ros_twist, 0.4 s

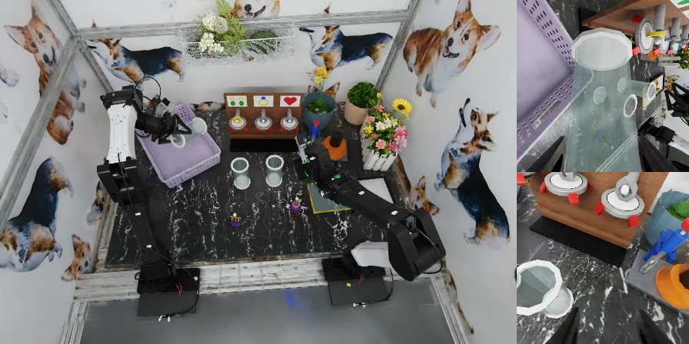R 348 -167 165, 80 20 -57, 31 -94 11, 50. L 435 240 228, 13 -70 -71, -8 -72 69, 63. Camera -197 1 977, 52 -1 -85, -6 -100 -2

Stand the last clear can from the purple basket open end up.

right_twist: {linear: {x: 0.156, y: -0.136, z: -0.048}, angular: {x: 0.20, y: -0.35, z: -0.61}}
right_gripper: {position: 0.050}
left_twist: {linear: {x: -0.039, y: -0.051, z: 0.057}, angular: {x: -0.16, y: 0.73, z: 0.75}}
left_gripper: {position: 0.044}
